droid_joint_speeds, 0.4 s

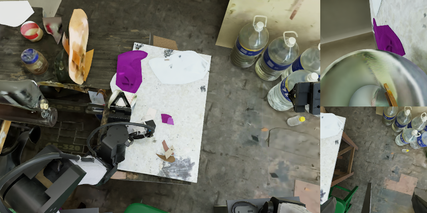R joints -13 77 99 -85 -5 -11, 273 -354 330, 48 -2 -88, -1 -100 1, 92. L joints -41 108 27 60 -36 89, 368 124 92, 96 -5 -27, -25 20 -95, 81. Camera 51 3 915, 34 -1 -94, -5 -100 -1

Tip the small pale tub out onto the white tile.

[0.00, 0.00, 0.00, 0.00, 0.00, 0.00, 0.00, -0.48, -0.40, -0.31, -0.35, -0.41, -1.82, 0.18]
